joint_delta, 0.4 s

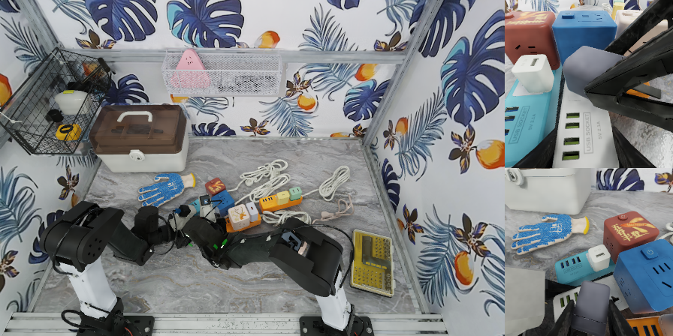R joints 63 113 61 14 37 30, 314 84 81, 82 29 -49, 29 -95 -8, 35. L joints -14 108 21 55 40 20, 314 117 23, 49 -77 -41, -84 -54 2, 49. Camera -119 -61 878, 63 -1 -78, 0 -100 1

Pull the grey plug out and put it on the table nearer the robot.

R537350509296541537465 L502510491450486502457
